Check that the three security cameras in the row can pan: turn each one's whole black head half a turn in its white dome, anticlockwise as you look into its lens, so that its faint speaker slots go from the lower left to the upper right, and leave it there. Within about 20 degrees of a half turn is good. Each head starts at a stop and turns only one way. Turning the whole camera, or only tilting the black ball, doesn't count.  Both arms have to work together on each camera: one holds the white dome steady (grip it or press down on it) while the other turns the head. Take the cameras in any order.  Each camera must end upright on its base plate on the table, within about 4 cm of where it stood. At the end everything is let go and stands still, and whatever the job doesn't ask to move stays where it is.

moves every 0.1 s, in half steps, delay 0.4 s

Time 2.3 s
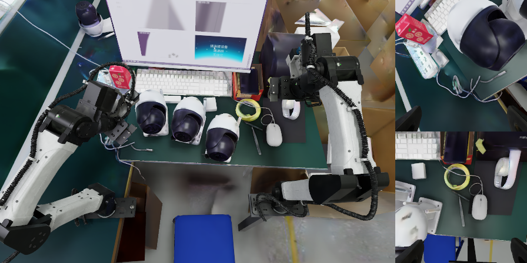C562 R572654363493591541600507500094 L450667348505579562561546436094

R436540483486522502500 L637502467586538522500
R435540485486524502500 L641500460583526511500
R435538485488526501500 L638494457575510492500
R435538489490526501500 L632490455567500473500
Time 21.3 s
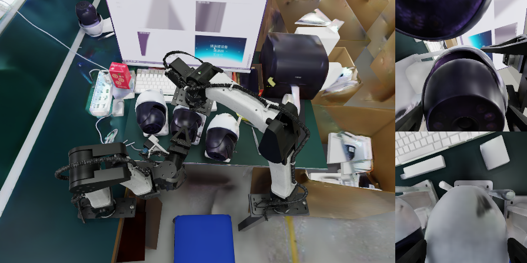C562 R502682373491593534595519474087 L493691350520502598504400501091

R499522494493496495500 L512500499495506475514
R499522494493496495500 L512500499498506486505
R499522494493496495500 L512498499497504492500
R499522494493496495500 L510498497498504496500
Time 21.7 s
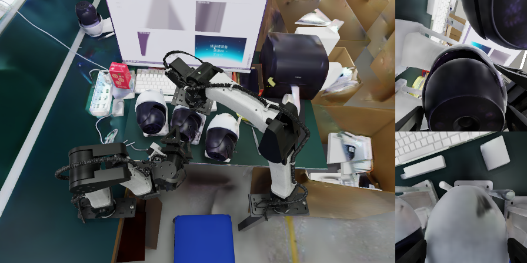C562 R502682373491593535595519475087 L493692350521502598461409511090

R499522494493496495500 L508500497
R499522494493496495500 L508498497
R499522494493496495500 L506498499
R501522494493496495500 L506500499
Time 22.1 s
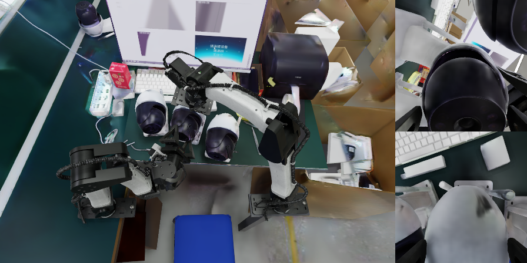C562 R502682373491593535595519475087 L493692350522502597455412512093

R499522494493496495500 L506500499
R499522494493496495500 L504500498
R499522494493496495500
R499522494493496495500
R499522494493496495500
